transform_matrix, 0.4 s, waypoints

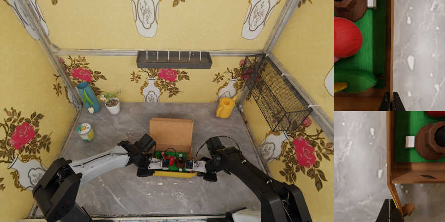R 209 -191 60, 2 37 -93, 100 -9 -2, 0. L 226 37 66, -1 -37 -93, -100 8 -2, 2. Camera -68 -16 845, 66 -2 -75, -2 -100 1
right matrix: 0.088 0.996 0.016 0.209 0.925 -0.088 0.369 -0.191 0.369 -0.018 -0.929 0.060; gripper: 0.000
left matrix: -0.077 -0.997 -0.013 0.226 -0.925 0.076 -0.373 0.037 0.373 -0.016 -0.928 0.066; gripper: 0.002

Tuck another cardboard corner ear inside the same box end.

right matrix: 0.070 0.997 0.038 0.231 0.920 -0.079 0.384 -0.180 0.386 0.008 -0.923 0.061
left matrix: -0.078 -0.997 -0.013 0.226 -0.925 0.077 -0.373 0.037 0.373 -0.017 -0.928 0.066; gripper: 0.000
